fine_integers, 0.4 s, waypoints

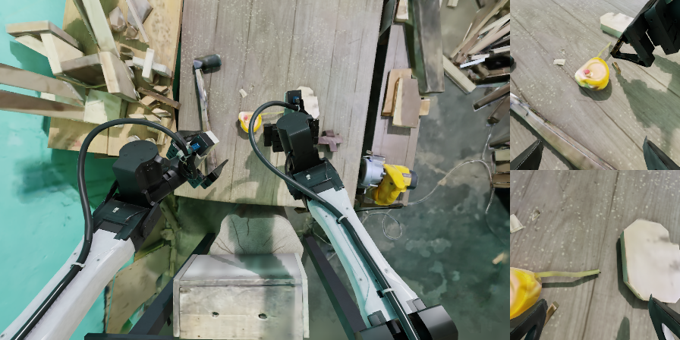R 593 -91 -89, 61 9 -79, 11 -99 -4, 91. L 521 98 -20, 49 -55 -68, -77 -64 -4, 87. Camera 492 -31 500, -5 4 -100, 0 -100 -4
59316,-9097,-8895,-29052,-1353,-9931,9073,52075,9761,-1986,23642,-11349,10652,8711

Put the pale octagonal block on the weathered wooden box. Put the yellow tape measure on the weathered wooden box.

63150,-15272,-7825,-28872,-1808,-9425,9179,57626,3067,-5142,22059,-13467,9882,8714
